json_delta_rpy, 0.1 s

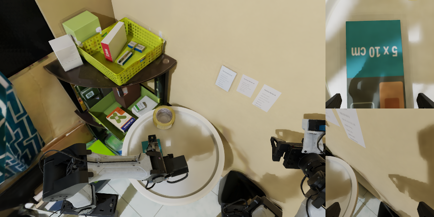R 188 -347 394, 83 2 -55, 2 -100 0, 95. L 170 67 148, 47 9 -88, 22 -98 2, 94. Camera -83 31 960, 53 3 -84, 7 -100 1

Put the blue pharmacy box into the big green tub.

{"left": {"position": {"x": 0.5, "y": 0.1, "z": 0.3}, "grip": 1.00}}
